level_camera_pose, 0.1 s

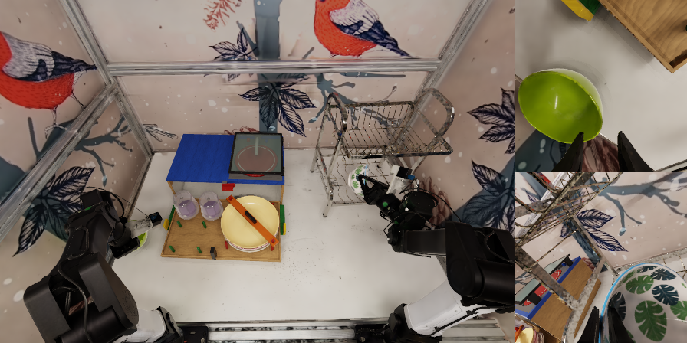R 348 610 477, -43 1 90, 75 56 35, 7. L -406 701 292, -13 98 17, 58 21 -78, 31. Camera 797, -1 77 64, 100 1 0
R587653369457501590575556535007 L399675323487598517558521422031

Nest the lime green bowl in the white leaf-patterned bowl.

R588648368459495591577552537000 L399675323487598517558521422030
